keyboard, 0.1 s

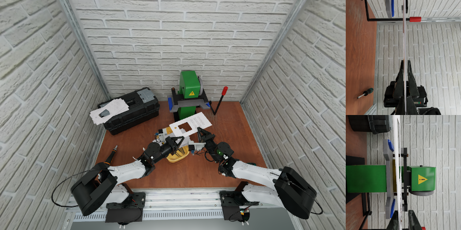R 166 666 419, -45 -1 89, 0 -100 -1, 10. L 68 670 364, 81 0 59, 0 -100 0, 2. Camera 900, 2 79 62, 100 -3 0

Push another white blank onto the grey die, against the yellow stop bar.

R> r1 x10 L> x2
